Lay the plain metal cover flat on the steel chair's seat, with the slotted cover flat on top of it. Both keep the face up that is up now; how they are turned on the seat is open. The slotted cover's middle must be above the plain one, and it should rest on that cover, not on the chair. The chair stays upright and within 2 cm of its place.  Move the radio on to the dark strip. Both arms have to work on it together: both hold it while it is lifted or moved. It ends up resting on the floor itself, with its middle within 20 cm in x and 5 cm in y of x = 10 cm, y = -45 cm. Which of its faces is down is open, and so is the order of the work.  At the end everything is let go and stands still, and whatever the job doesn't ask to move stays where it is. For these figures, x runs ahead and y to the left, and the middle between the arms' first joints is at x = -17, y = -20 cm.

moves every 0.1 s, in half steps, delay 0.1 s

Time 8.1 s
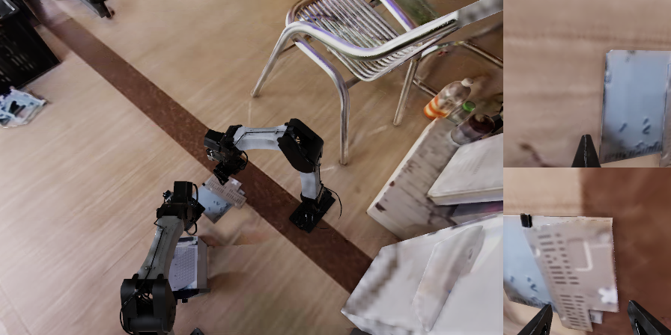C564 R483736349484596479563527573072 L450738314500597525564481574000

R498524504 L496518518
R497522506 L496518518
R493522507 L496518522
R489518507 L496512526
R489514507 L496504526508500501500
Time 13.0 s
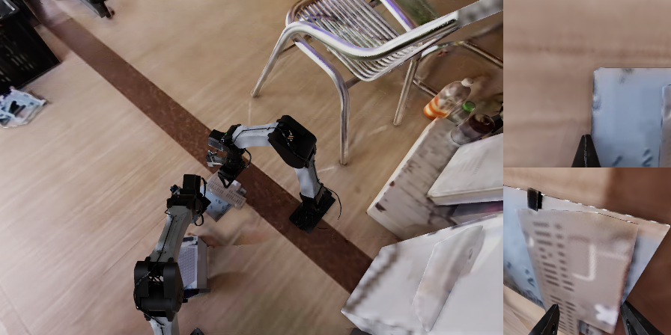C564 R484742347483591462544541580059 L453745322498597523564484575000

R487504491495492508500 L508494505
R487504491495492506500 L507494507
R487504491493494505500 L507494507
R487504491493494505500 L508494505
R487504491495494506500 L505494507
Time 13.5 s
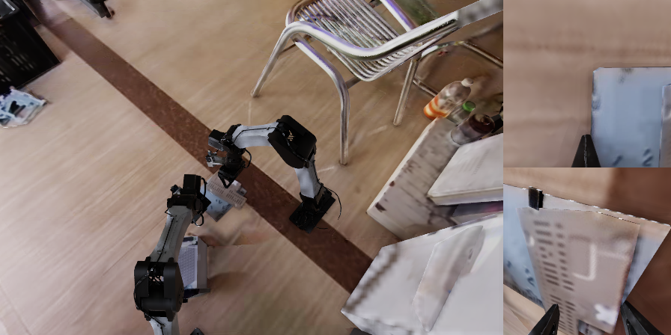C564 R484742347483591462543542580059 L454745322498597523564484575000

R487504491495494506500 L505494507
R487504491495494506500 L505494507
R487504491495494506500 L505494507
R487504491495494506500 L505496507
R487504491495494506500 L505496507
R487504491495494506500 L505494507
R489504491495494506500 L507496509
R491504493495494506500 L511496513
R492504495495494506500 L513496517
R496504496495494506500 L514496521
R494504495495494506500 L510496521506500501500
R493504491495494506500 L506496521508500501500
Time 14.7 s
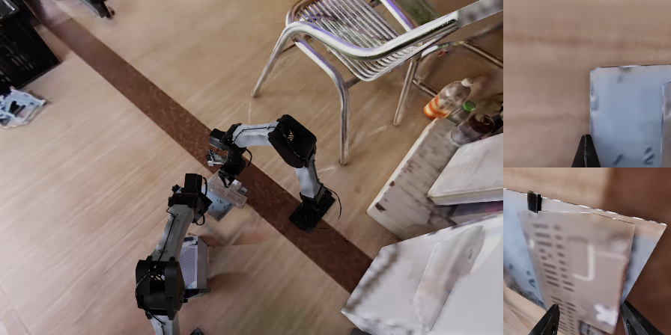C564 R484742348483591461543542580059 L455745322499598520564485575000

R493504489495494506500 L504496520508500501500
R493504489495494506500 L504496520508500501500
R493504489495494506500 L502496520508500501500
R493504489496496504500 L502496520508500501500
R493504489496496504500 L502496520508500501500
